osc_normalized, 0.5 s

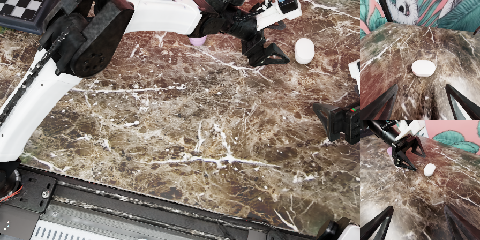R 293 -292 83, 65 52 -56, 62 -79 -1, 92. L 440 -176 37, 15 -86 -48, -98 -19 4, 92. Camera -94 -70 700, 40 10 -91, 23 -97 0

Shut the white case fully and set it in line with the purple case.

[0.000, 0.000, 0.000, 0.000, 0.000, 0.000, -0.98, -0.009, 0.039, 0.086, 0.001, 0.001, 0.004, -0.98]
